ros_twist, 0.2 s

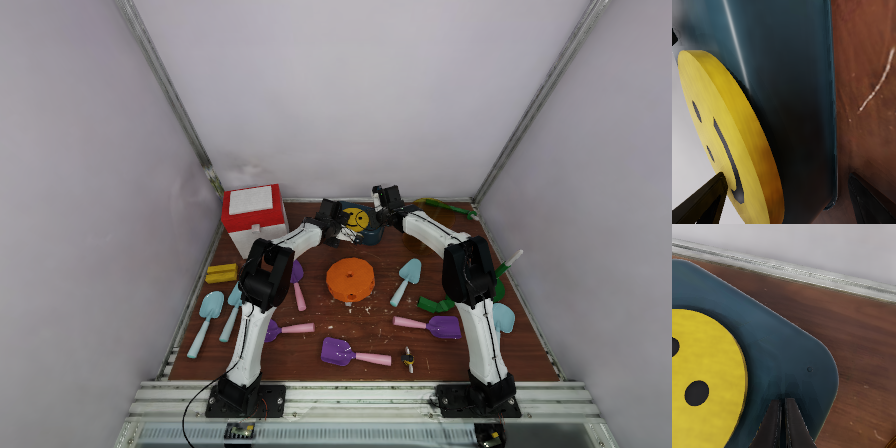R 585 -92 82, 64 16 -75, 24 -97 1, 2. L 554 46 52, 59 -35 -72, -62 37 -69, 93. Camera -49 63 800, 64 1 -77, 0 -100 -1

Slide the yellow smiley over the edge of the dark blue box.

right_twist: {linear: {x: 0.001, y: 0.000, z: 0.006}, angular: {x: 0.00, y: 0.00, z: 0.00}}
right_gripper: {position: 0.002}
left_twist: {linear: {x: -0.001, y: 0.002, z: 0.001}, angular: {x: 0.00, y: 0.00, z: 0.00}}
left_gripper: {position: 0.093}
